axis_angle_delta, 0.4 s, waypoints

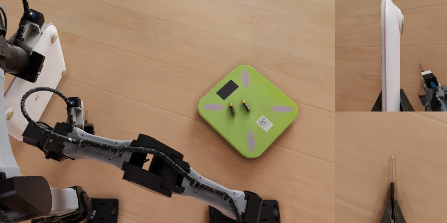R 244 254 14, 52 2 -85, 4 -100 0, 5. L 335 324 264, 43 10 -89, -30 -92 -25, 20. Camera -13 -12 849, 36 0 -93, 1 -100 0

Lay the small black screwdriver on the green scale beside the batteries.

right position: 0.1 -0.1 2.2; rotation: 0.96 -0.25 -0.11 2.0; gripper: 0.0
left position: 0.0 0.0 0.0; gripper: 0.0
